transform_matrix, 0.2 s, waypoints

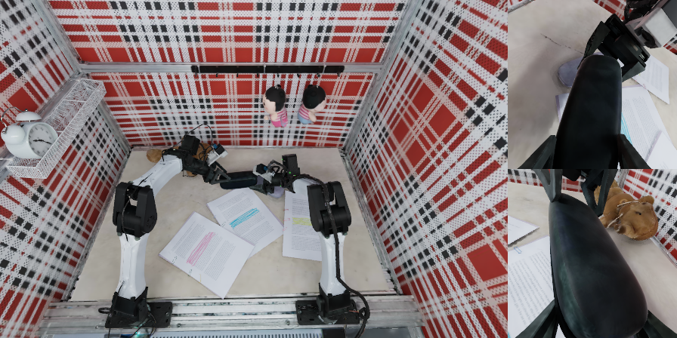R 481 -68 91, 21 92 -34, 97 -15 20, 65. L 474 47 140, 7 -83 -56, -88 -32 36, 58. Camera -112 -52 899, 63 -2 -78, -2 -100 1
right matrix: -0.132 0.969 0.208 0.481 0.375 -0.146 0.916 -0.068 0.918 0.199 -0.344 0.091; gripper: 0.065
left matrix: 0.474 -0.877 0.075 0.474 -0.462 -0.320 -0.827 0.047 0.750 0.357 -0.557 0.140; gripper: 0.058

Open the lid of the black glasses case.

right matrix: -0.285 0.927 0.245 0.483 0.366 -0.131 0.921 -0.068 0.886 0.352 -0.302 0.105; gripper: 0.022
left matrix: 0.572 -0.820 -0.005 0.468 -0.410 -0.281 -0.868 0.048 0.711 0.499 -0.496 0.153; gripper: 0.017
